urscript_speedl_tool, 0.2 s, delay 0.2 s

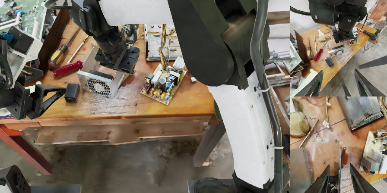R -52 496 444, 14 94 30, 93 -2 -36, 45. L -193 378 296, 54 54 65, 77 -1 -64, 69. Camera 542, 2 82 57, 100 -2 0

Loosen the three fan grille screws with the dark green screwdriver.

speedl(in_tool([-0.003, -0.006, -0.005, 0.01, -0.05, 0.00]), a=5) # right
rq_move(255) # right
speedl(in_tool([0.000, 0.000, 0.000, 0.00, 0.00, 0.00]), a=5) # left
rq_move(64) # left
